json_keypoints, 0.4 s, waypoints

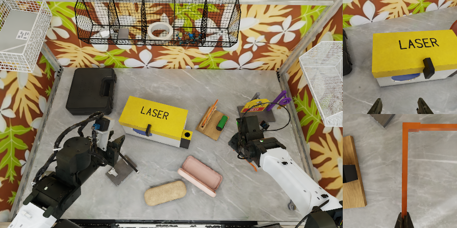R 322 -279 72, 36 -13 -92, -66 -73 -16, 5. L 298 168 218, 78 -36 -51, -39 -92 5, 40. Camera 66 -2 834, 46 -1 -89, 1 -100 1
{"right": {"points": [278.4, -263.6, 182.1, 330.4, -270.4, 73.4, 314.0, -288.5, 69.6]}, "left": {"points": [204.5, 210.8, 279.0, 286.7, 140.1, 219.5, 310.1, 195.3, 216.5]}}

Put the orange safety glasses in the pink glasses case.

{"right": {"points": [223.6, -227.2, 224.5, 301.1, -220.7, 132.5, 291.0, -236.3, 125.1]}, "left": {"points": [213.3, 172.9, 302.1, 276.0, 83.7, 243.1, 307.8, 136.0, 230.8]}}
